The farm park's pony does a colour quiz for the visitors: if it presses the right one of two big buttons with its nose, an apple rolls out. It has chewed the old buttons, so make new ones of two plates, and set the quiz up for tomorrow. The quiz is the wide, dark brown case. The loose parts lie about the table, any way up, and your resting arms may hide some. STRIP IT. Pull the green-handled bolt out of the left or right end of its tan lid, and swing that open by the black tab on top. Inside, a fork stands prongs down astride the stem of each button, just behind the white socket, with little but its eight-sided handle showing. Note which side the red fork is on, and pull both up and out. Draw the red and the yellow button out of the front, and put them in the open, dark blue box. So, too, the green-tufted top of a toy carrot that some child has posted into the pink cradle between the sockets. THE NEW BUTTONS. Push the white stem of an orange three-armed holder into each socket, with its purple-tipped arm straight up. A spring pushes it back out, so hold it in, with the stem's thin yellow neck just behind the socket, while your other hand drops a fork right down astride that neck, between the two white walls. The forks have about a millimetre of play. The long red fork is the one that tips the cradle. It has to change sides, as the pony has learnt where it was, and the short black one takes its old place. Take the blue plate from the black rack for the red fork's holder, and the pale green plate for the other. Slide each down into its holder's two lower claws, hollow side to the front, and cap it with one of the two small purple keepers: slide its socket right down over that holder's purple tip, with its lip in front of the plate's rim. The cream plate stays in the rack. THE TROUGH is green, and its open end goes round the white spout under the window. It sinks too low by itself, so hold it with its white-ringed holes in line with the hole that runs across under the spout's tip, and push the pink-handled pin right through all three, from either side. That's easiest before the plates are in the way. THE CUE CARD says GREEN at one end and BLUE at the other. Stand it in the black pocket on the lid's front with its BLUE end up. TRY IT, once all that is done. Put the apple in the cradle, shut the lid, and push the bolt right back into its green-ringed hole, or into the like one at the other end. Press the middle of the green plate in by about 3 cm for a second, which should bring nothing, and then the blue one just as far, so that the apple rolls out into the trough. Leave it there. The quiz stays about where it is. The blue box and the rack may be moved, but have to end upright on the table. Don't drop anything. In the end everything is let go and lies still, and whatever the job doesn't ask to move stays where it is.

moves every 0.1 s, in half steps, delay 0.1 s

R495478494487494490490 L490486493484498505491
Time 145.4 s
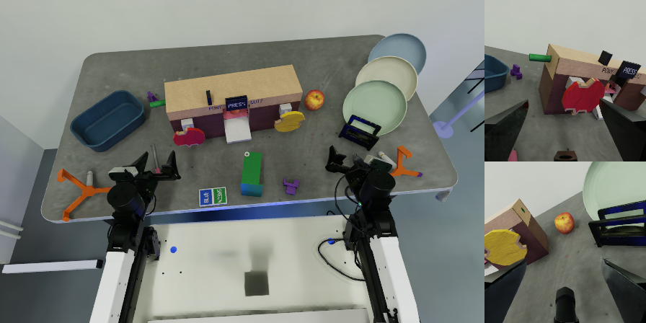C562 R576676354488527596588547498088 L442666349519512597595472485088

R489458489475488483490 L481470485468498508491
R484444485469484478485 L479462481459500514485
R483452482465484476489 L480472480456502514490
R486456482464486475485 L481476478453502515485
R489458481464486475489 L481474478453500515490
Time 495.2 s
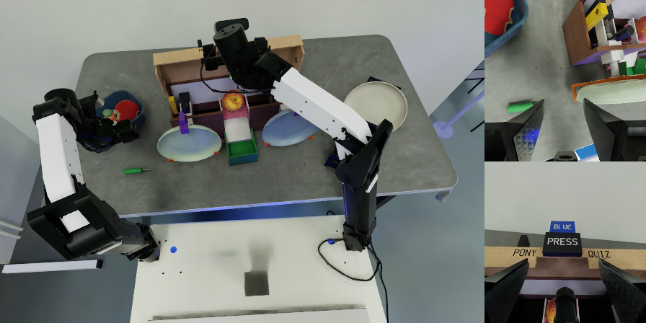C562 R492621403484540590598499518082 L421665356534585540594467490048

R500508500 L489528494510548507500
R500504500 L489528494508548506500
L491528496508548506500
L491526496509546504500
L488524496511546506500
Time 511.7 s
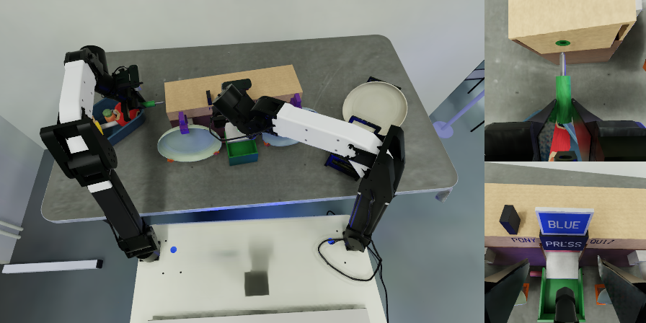C562 R497656377488568573598498518082 L421671392533590528515524404018

L519500505
L519500505
L518502503
L512502501
L510500503
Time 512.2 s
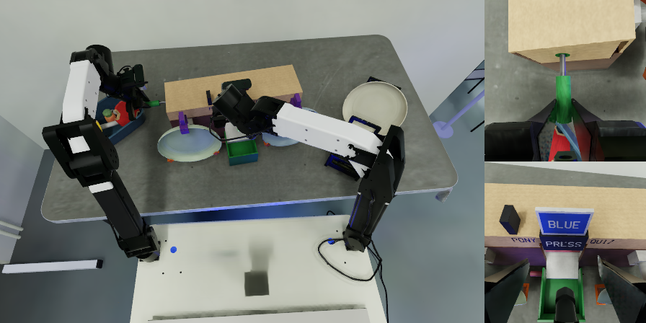C562 R497656377488568573598498518082 L425671393534590528515524404018

L513500503
L513500503
L512502504
L512502504
L512502504
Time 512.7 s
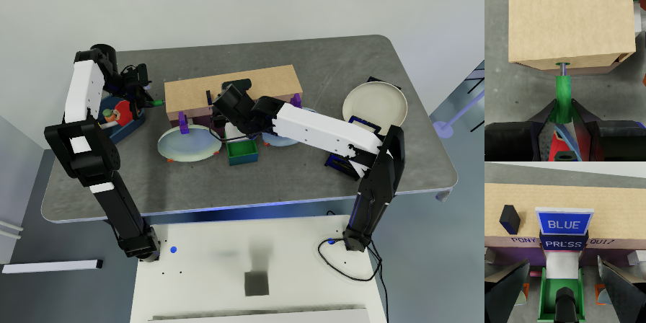C562 R497656377488568573598498518082 L428671393534590528515524404018

L513502503
L513502503
L510502503
L510502503
L512502504
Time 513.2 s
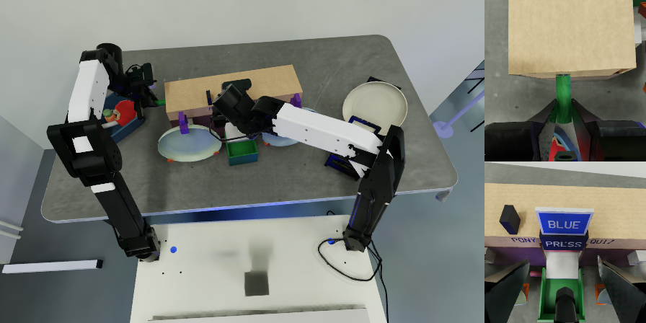C562 R497656377488568573598498518082 L431671394534590528515524404018

L512500504
L510500503
L510502503
L510500503
L510500503
L510502503
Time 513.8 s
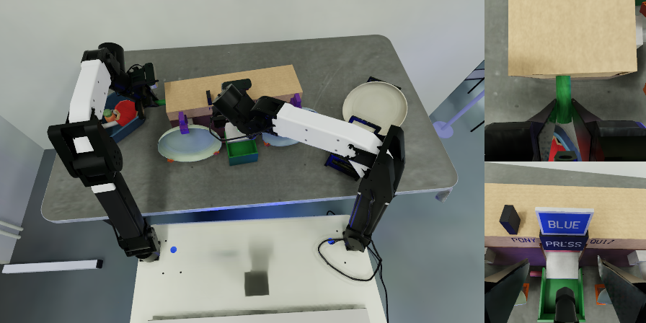C562 R497656377488568573598498518082 L431671394532590528516524404018

L510502503
L510500503
L500500500500500500500
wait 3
R512506474504502501485 L500500500500500500517
R526510447512502501485 L500500500500500500517
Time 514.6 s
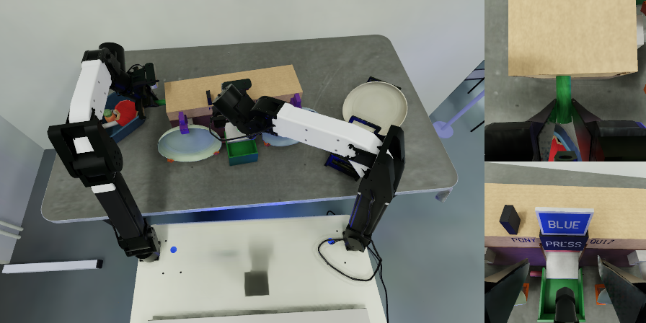C562 R498657376488567573598498517077 L431671394532590529516525404022

R528508441514502501490 L496500499499500502512
R529508449516504505480 L479476489
R534512456518504506481 L471450478
R540514455519504505489 L469432471
R523506473512502504500 L478454476
